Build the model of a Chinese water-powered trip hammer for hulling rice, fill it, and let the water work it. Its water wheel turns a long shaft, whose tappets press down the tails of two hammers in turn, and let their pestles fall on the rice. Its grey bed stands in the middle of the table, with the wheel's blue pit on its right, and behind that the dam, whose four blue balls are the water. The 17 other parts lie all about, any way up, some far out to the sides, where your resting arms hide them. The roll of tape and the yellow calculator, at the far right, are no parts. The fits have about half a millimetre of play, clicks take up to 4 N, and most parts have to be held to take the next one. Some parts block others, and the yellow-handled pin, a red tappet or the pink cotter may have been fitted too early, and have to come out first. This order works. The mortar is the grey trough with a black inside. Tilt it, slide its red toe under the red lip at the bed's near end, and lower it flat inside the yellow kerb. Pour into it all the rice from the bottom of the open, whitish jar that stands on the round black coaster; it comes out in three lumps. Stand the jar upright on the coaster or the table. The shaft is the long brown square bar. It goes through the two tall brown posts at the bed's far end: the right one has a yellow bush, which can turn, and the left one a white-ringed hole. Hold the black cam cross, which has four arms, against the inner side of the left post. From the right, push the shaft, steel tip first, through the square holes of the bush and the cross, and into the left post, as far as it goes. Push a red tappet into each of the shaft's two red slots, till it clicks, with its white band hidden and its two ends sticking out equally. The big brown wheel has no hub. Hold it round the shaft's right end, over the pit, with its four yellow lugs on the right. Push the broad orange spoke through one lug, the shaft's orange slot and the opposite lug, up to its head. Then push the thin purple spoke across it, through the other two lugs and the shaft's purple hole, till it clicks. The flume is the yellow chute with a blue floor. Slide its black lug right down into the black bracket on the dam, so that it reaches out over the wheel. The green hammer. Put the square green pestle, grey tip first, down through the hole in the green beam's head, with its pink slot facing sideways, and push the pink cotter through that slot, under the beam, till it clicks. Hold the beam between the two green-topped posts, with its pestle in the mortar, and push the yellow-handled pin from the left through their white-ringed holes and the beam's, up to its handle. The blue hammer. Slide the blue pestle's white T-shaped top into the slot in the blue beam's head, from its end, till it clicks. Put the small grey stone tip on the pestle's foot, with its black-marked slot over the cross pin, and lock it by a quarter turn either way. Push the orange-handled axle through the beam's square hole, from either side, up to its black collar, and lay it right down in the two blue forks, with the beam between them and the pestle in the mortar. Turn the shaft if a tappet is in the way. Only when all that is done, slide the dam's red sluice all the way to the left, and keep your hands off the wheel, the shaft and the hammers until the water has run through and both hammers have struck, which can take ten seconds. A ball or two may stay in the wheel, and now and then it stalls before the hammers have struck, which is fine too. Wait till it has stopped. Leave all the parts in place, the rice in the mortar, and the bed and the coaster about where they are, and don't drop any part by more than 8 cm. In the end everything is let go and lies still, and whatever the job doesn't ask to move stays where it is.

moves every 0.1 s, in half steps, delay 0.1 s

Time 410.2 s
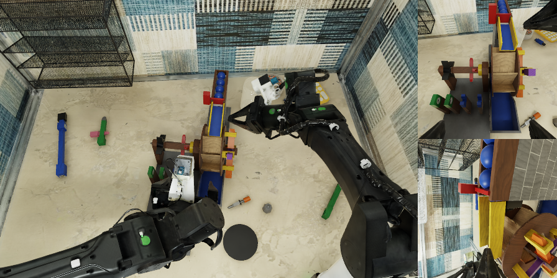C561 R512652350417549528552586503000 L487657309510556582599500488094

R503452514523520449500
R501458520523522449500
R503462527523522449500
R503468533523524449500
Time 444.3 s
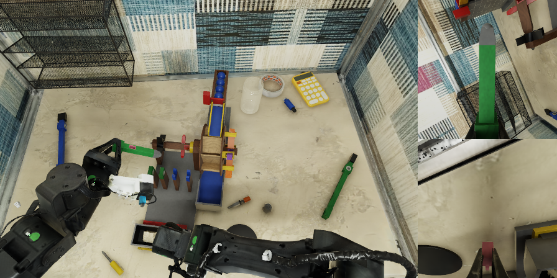C561 R495701276499599515405494532011 L448640325518531593459589478021

R517504495498500493490
R510500497
R505500498
hold
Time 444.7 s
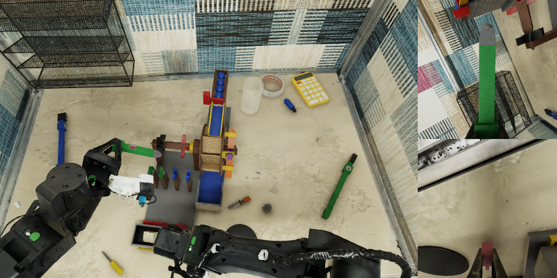C561 R497702275504599514405499531011 L448640325518531593459589478021

hold
hold
R497496501
R497496501
R497496501
R497496501
R497496501
R497498501
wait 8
R497504501
R495508502
R497514501
R500518500
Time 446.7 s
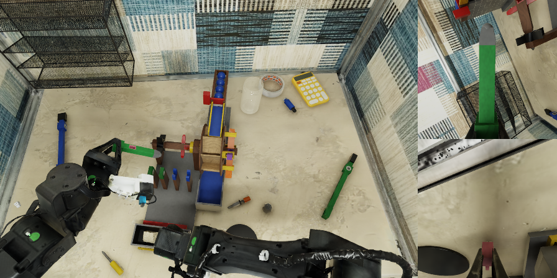C561 R497702275503599515405498531011 L448640325518531593459588478021

R503516499
R500512500
R497510501
R499508502
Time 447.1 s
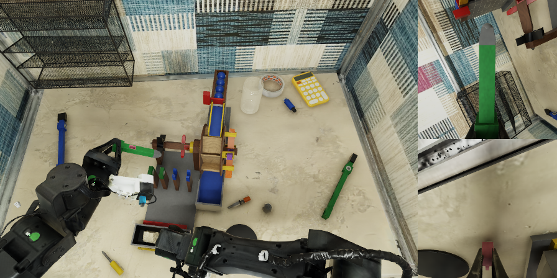C561 R497703275503599515405498531011 L448640325518531593459589478021

R500508500
R500508500
R502508501
R502508501
R503508499
R503508499
R503508499
R500500500500500500490
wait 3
R500500500500500500524
R500500500500500500524
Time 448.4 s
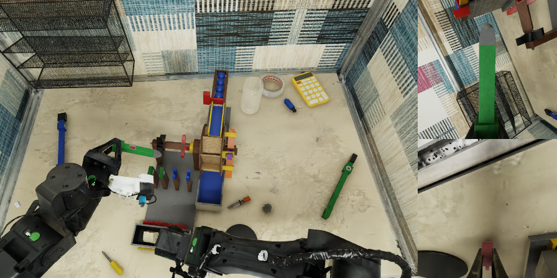C561 R497703275502599515405497531013 L448640325518531593459589478021

R500500500500500500518
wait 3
R508482495499500497500
R514466490498502493500
R514438492500510500500
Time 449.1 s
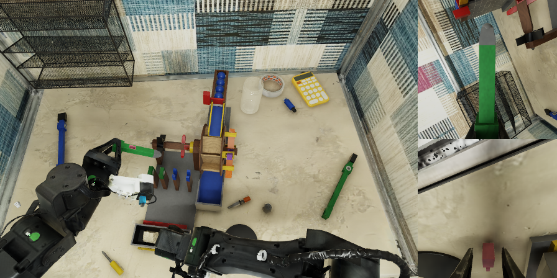C561 R498704275504599515405499531033 L448640325518531593459589478021

R504410495503520510500
R506418502507526515500
R512440507506528513500
R525470507505530508500
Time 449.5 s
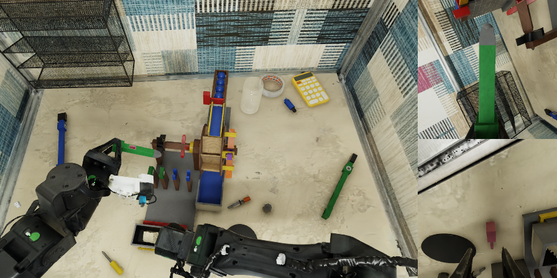C561 R498695275501599516408495540033 L448640325518531593459589478021

R531482509504532506500
R542484513505540508500
R549480518506548513500
R553480519507552515500
